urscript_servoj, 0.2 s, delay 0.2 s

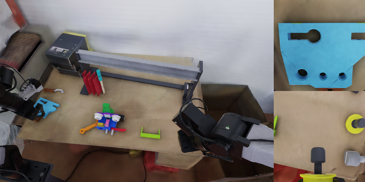R joints 58 80 57 -52 16 36, 186 -180 102, 36 7 -93, 33 -94 6, 29. L joints 18 71 38 -43 8 30, 221 454 41, 25 -5 -97, -23 -97 0, 91. Camera -49 -39 673, 57 10 -81, 17 -99 0
servoj([1.0099, 1.3974, 0.9948, -0.8995, 0.2841, 0.6296]) # right
rq_move(175) # right
servoj([0.3194, 1.2410, 0.6639, -0.7526, 0.1423, 0.5309]) # left
rq_move(2) # left

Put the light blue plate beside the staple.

servoj([1.0406, 1.6688, 1.1017, -0.8485, 0.3640, 1.2380]) # right
rq_move(211) # right
rq_move(1) # left
